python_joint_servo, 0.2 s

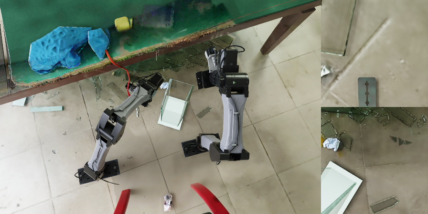R joints -13 76 99 -85 -5 -11, 269 -327 379, 47 -2 -88, -1 -100 1, 92. L joints -49 136 110 -64 -14 -96, 331 -33 78, 18 17 -97, 73 -68 2, 44. Camera -1 -48 1160, 23 -6 -97, -24 -97 0
right.servo_j([-0.234, 1.318, 1.720, -1.483, -0.080, -0.198])
right.gripper.move(0.092)
left.servo_j([-0.851, 2.365, 1.912, -1.117, -0.236, -1.683])
left.gripper.move(0.044)

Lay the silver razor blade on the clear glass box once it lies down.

left.servo_j([-0.849, 2.373, 1.920, -1.154, -0.240, -1.688])
left.gripper.move(0.043)
